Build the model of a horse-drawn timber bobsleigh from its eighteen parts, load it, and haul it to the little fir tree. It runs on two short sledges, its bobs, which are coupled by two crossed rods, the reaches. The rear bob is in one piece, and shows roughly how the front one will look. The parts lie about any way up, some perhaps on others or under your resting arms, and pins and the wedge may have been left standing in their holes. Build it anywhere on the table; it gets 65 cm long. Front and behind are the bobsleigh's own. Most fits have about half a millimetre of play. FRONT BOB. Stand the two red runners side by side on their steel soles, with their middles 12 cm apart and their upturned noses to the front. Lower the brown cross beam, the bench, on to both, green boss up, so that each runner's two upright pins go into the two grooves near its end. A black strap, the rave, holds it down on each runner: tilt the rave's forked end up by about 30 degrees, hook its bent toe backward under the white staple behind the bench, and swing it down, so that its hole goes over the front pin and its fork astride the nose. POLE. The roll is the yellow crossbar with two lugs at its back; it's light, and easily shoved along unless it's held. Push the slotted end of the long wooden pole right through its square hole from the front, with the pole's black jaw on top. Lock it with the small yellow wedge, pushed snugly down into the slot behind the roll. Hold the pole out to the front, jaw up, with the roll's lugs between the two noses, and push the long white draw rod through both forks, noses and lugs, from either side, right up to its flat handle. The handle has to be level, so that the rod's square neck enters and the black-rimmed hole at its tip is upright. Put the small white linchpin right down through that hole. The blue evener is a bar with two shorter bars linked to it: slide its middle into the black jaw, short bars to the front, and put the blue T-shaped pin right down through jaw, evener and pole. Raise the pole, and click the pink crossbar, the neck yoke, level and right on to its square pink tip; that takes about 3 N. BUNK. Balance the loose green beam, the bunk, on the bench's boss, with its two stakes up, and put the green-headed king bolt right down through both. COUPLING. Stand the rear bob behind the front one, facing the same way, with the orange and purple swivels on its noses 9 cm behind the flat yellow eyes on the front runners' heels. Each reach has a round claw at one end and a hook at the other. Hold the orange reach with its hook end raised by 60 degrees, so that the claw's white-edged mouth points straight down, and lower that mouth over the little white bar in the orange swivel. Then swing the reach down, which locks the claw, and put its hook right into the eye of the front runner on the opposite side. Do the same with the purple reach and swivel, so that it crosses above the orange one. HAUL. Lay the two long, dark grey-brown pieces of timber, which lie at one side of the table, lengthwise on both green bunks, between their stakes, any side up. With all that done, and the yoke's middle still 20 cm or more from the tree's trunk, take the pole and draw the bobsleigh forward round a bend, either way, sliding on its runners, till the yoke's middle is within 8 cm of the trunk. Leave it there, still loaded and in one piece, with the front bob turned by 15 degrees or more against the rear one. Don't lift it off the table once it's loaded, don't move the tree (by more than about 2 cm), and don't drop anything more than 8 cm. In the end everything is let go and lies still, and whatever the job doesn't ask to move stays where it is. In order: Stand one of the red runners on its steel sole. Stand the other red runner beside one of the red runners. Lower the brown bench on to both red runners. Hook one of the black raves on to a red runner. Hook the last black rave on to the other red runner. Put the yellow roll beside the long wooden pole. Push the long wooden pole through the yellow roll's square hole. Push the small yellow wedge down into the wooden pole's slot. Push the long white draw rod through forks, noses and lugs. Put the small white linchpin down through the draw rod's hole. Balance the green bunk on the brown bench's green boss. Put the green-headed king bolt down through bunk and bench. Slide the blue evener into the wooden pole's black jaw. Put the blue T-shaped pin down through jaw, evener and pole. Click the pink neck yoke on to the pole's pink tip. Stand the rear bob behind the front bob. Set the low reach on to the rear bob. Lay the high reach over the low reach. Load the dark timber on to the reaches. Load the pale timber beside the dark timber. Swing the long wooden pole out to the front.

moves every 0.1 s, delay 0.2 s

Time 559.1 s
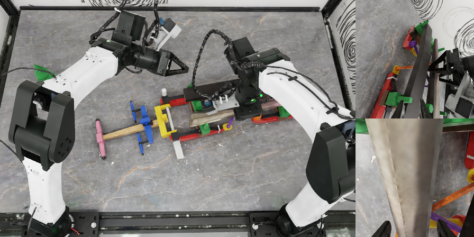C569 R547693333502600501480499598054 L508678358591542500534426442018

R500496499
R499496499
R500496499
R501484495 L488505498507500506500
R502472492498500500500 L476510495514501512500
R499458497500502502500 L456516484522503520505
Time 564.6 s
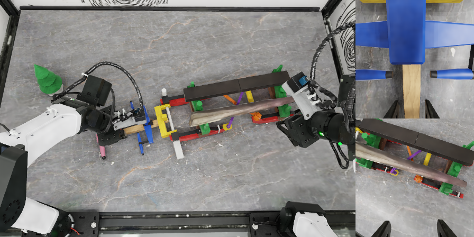C569 R568662314472585544585501553054 L463709321539592510524501403029

hold
hold
hold
L500500500500500500484
L500500500500500500484
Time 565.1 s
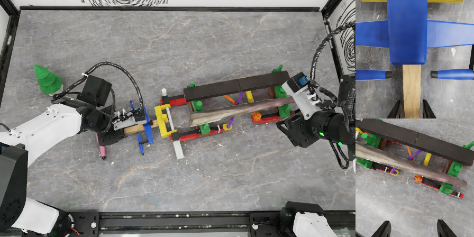C569 R568662314472585544585501553054 L463709321538592510524501403025

L500500500500500500493
L500500500500500500494
L500500500500500500494
L500500500500500500494
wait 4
L493497500499502502490
L487494499498505505490
L481494503498508505490
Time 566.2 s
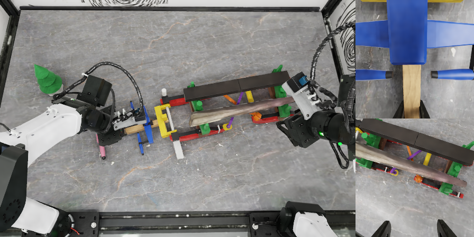C569 R568662314472585544585501553054 L463709321538592510524501403015

L476494506498510505490
L473496510498511504490
L473497512498512503490
L475497513498513502490
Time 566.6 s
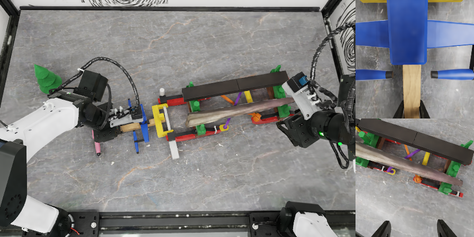C569 R568662314472585544585501553054 L459708323536593508519501402015

L475498513498513502490
L475497513499513502490
L474497512498512501490
L473497511498512502490
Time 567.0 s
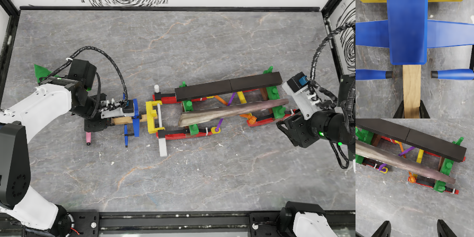C569 R568662314472585544585501553054 L453708329536593505508502400015

L473497511498511501490
L475497510498511502490
L476497510498511502490
L478497510498511502490
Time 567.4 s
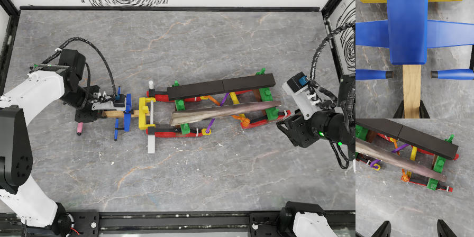C569 R568662314472585544585501553054 L447708335536593501499502400015

L477498511498511502490
L478497510498511502490
L478497510498510502490
L479498510498510501490
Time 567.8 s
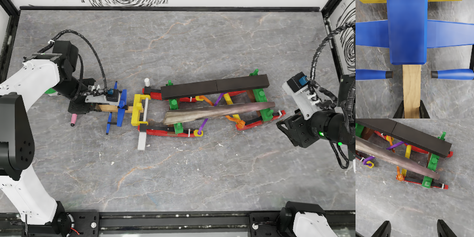C569 R568662314472585544585501553054 L442708341536593498489502401015

L479498509497509500490
L480499510497508500490
L481500510498507499490
L484500505498505500490
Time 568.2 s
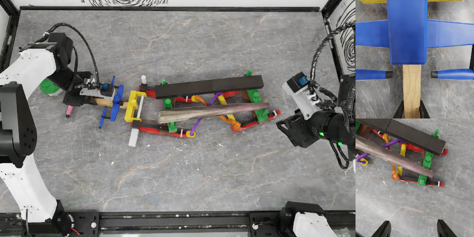C569 R568662314472585544585501553054 L439708346537593495481503402015

L487499500498504500490
L489498497498502501490
L490498496
L490498496
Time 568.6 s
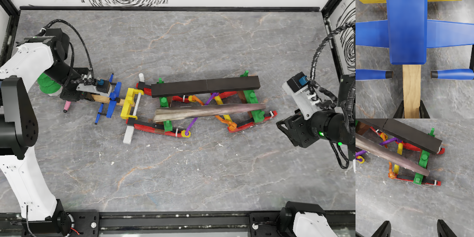C569 R568662314472585544585501553054 L437709349538592494477503403015

L490498496
L491498496
L494498496
L498499496
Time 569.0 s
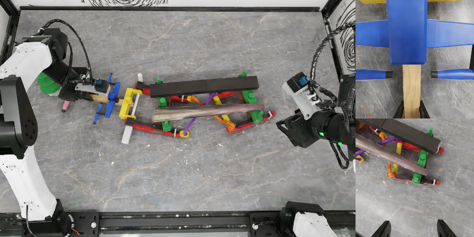C569 R568662314472585544585501553054 L435708349538592493477502403015

L501499497
L502500497
L502500497
L502500497
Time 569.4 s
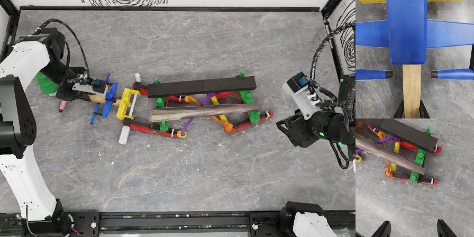C569 R568662314472585544585501553054 L434708349537593493477501403015

L502500497
L502500497
L502500498
L502500498
L502500498
L502500498
L502500498
L502500498
L502500498
L501500499
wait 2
L501500499500500500514
L501500499500500500512
L501500500500500500510
L500501504
L500501506502498500500
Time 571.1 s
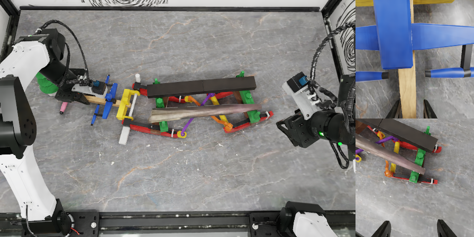C569 R568662314472585544585501553054 L434708347537593490475499403027

L500501506502498500500
L500501506
L500501505
L499490503500498500500
L498479500499497501500
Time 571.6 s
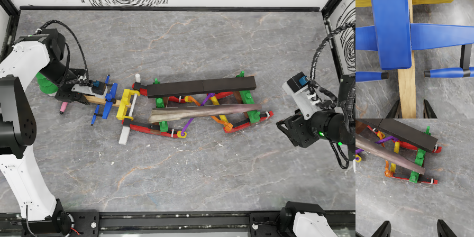C569 R568662314472585544585501553054 L434708347537593490475500403027

L496464501499493501500
L495451503500489502500
L494435492502477502500
L493423480504465503500
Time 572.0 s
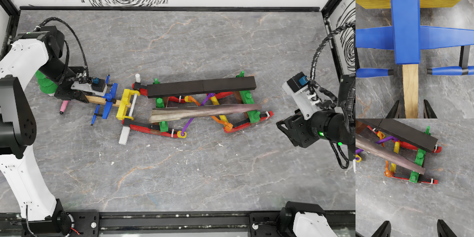C569 R568662314472585544585501553054 L434705348537593490478499402027

L493421465505456501500
L495427457504451499500
L496442454503448496500
L496452456502447493500
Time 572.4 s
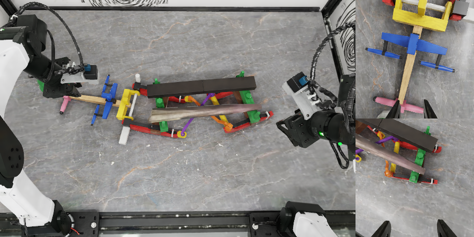C569 R568662314472585544585501553054 L433683341535593507508505400027

L496463457503449490500
L495468460505451489500
L496476466506457489500
L497481474507462489500
